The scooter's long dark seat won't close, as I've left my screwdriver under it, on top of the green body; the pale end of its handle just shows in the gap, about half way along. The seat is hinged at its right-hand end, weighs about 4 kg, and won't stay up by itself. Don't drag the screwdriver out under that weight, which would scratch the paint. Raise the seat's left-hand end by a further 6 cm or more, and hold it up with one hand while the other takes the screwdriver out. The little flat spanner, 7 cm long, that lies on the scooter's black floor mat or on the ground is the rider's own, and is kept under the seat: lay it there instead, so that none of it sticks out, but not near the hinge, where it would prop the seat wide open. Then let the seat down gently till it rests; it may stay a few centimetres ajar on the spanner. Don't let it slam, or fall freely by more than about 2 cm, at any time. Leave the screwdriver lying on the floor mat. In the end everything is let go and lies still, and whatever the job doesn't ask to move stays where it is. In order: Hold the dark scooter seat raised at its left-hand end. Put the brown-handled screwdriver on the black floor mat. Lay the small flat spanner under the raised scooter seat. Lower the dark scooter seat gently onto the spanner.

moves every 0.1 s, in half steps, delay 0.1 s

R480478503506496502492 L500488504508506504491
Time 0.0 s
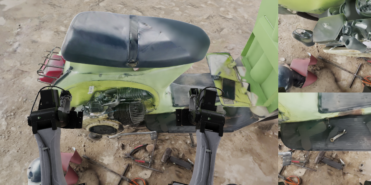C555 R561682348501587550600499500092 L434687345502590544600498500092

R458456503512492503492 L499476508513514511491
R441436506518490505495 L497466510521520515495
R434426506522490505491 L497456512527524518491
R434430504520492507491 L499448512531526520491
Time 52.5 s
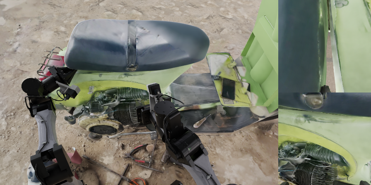C555 R514651349471537588595500531082 L441650389573489567508599507000

L484514467494480494500
L478516469494480494500
L468516462494480494500
L460518459494482494500
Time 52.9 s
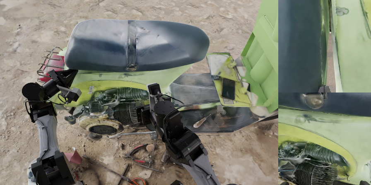C555 R514651349471537588595500531082 L441650385570488571509599507000

L449520447492482494500
L439540448483482489500
L424598467453482477519
L423636513438488466519
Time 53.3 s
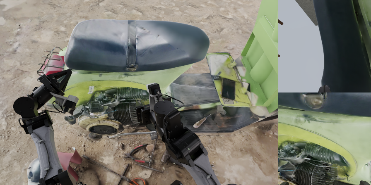C555 R514651349471537588595500531082 L440634367566480573495595531005

L433644538434494462514
L443644553436498460500
L442644558436496460500
L442640556438496460500
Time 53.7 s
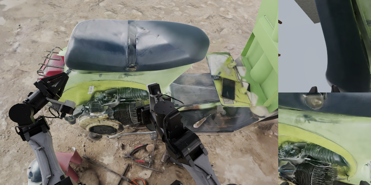C555 R514651349471537588595500531082 L439634365565482574494595529018

L442638556438496460500
L447628553444496462500
L450610523446494467500
L458582491454490473500
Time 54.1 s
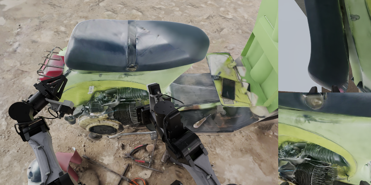C555 R514651349471537588595500531082 L433646369561488578503599513018

L475548478467492482500
L494524464479496489540
L503518460482498493540
L498522462482498493526
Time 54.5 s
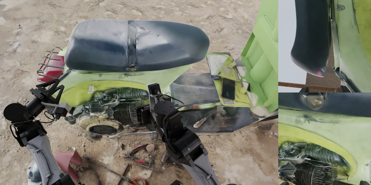C555 R514651349471537588595500531082 L429649366557492582508600504058

L498524468482498493506
L500526472485498491500
L502526476485500491500
L502524476485500491500
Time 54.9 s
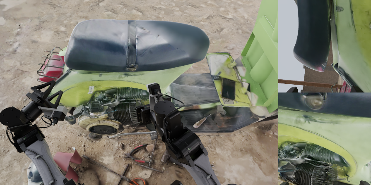C555 R514650349471537588595500531082 L427650361555494584508600502063

L501522478486500493500
L502520476486500493500
L505518480488500493500
L507518486488502493500
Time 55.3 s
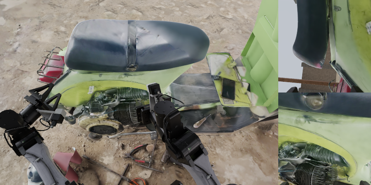C555 R514650349471537588595500531082 L426650359553496585508600500063

L509518491490502493500
L508518493490502493500
L506516492490502493500
L506516492490502493500
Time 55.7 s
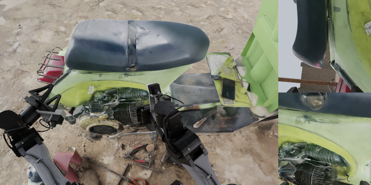C555 R514650349471537588595500531082 L427650358554497584509600498063

L506516494492502494500
L504514496494500494500
L500510500494500496500
L500504500
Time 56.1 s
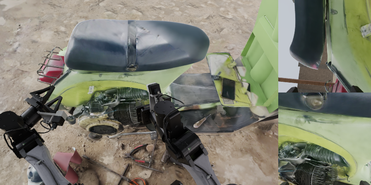C555 R514650349471537588595500531082 L427652358554498584511599496063

hold
L500494500
L500492500
L500492500
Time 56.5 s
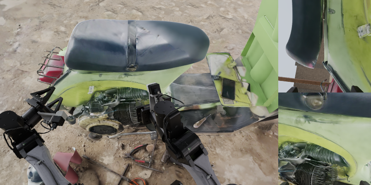C555 R514650349471537588595500531082 L427653358554499584512599494063

L500492500
L500492500
L500492500
L500492500
L500494500
hold
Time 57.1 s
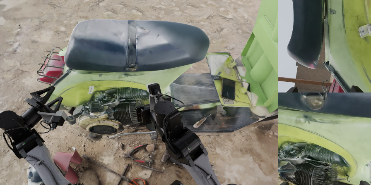C555 R514650349471537588595500531082 L427652358554498584511599495063

hold
hold
hold
hold
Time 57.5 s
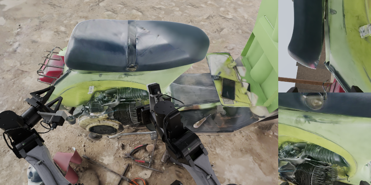C555 R514650349471537588595500531082 L427652358554498584511599495063

hold
hold
hold
hold
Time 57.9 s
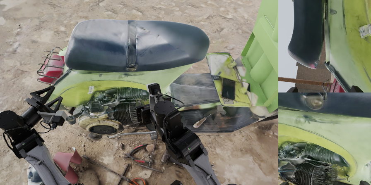C555 R514650349471537588595500531082 L427652358554498584511599495063

hold
hold
hold
hold
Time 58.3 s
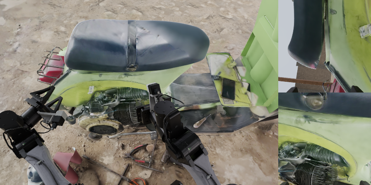C555 R514650349471537588595500531082 L427652358554498584511599495063

done
